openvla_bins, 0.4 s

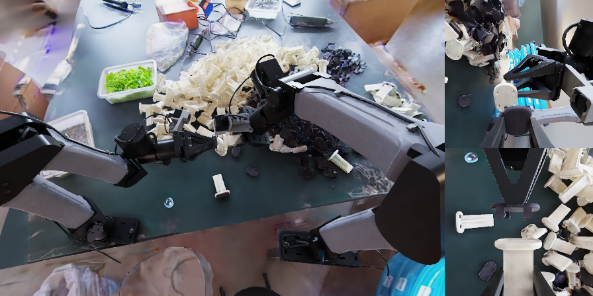R 42 -25 566, -50 38 78, -17 -92 34, 29. L -37 -14 551, 99 -16 6, 1 -31 -95, 27. Camera 628, -5 -49 -87

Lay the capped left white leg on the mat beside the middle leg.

128 128 128 128 128 128 52 129 128 128 128 128 128 61
